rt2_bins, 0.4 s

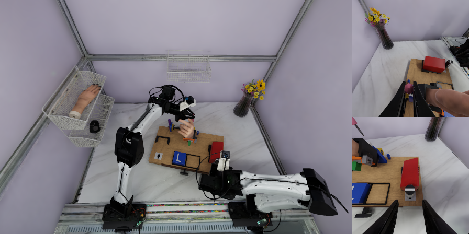R 178 -160 140, 79 -17 -59, -22 -98 0, 44. L 421 -38 236, -2 -90 -44, -100 3 -2, 15. Camera -119 71 883, 63 -2 -77, -2 -100 1

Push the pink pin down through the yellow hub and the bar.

0 128 128 128 128 128 128 138 138 124 114 128 127 128 255
